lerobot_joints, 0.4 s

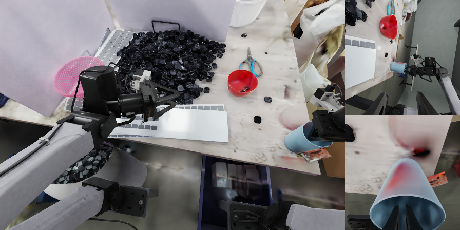R joints -27 93 71 -72 1 -27, 238 -348 101, -8 4 -100, 0 -100 -4, 11. L joints -5 66 31 7 57 -67, 279 65 188, 39 -88 -27, 13 -24 96, 44. Camera 56 5 553, 43 13 -90, 13 -99 -8
{"right_j1.pos": -26.6, "right_j2.pos": 93.3, "right_j3.pos": 71.0, "right_j4.pos": -72.0, "right_j5.pos": 0.8, "right_j6.pos": -26.8, "right_grip.pos": 12, "left_j1.pos": -5.3, "left_j2.pos": 66.1, "left_j3.pos": 30.9, "left_j4.pos": 7.1, "left_j5.pos": 57.3, "left_j6.pos": -66.6, "left_grip.pos": 48}

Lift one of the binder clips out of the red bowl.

{"right_j1.pos": -11.6, "right_j2.pos": 100.3, "right_j3.pos": 88.1, "right_j4.pos": -75.3, "right_j5.pos": 2.9, "right_j6.pos": -29.9, "right_grip.pos": 11, "left_j1.pos": -5.3, "left_j2.pos": 66.1, "left_j3.pos": 30.9, "left_j4.pos": 7.1, "left_j5.pos": 57.3, "left_j6.pos": -66.6, "left_grip.pos": 48}
